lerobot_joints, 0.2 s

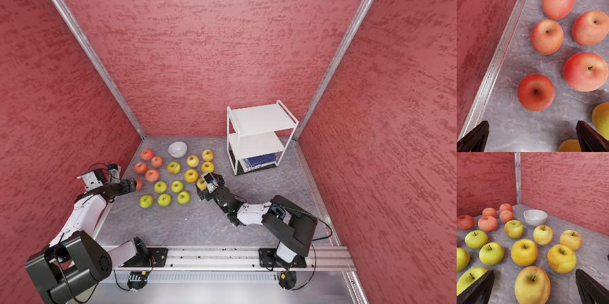R joints 55 99 37 53 15 -2, 303 50 151, 76 63 -15, 64 -76 8, 91. L joints 32 70 43 -25 9 13, 289 459 118, 60 21 -77, 29 -96 -3, 90. Camera -52 -62 799, 64 -1 -77, 0 -100 1
{"right_j1.pos": 55.1, "right_j2.pos": 98.8, "right_j3.pos": 37.5, "right_j4.pos": 52.6, "right_j5.pos": 14.9, "right_j6.pos": -1.8, "right_grip.pos": 100, "left_j1.pos": 32.4, "left_j2.pos": 69.9, "left_j3.pos": 43.5, "left_j4.pos": -24.8, "left_j5.pos": 8.6, "left_j6.pos": 13.3, "left_grip.pos": 99}

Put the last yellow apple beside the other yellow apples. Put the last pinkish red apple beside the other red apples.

{"right_j1.pos": 56.5, "right_j2.pos": 87.1, "right_j3.pos": 36.0, "right_j4.pos": 34.8, "right_j5.pos": 17.9, "right_j6.pos": -0.1, "right_grip.pos": 100, "left_j1.pos": 34.5, "left_j2.pos": 63.4, "left_j3.pos": 48.3, "left_j4.pos": -41.6, "left_j5.pos": 11.1, "left_j6.pos": 16.1, "left_grip.pos": 100}
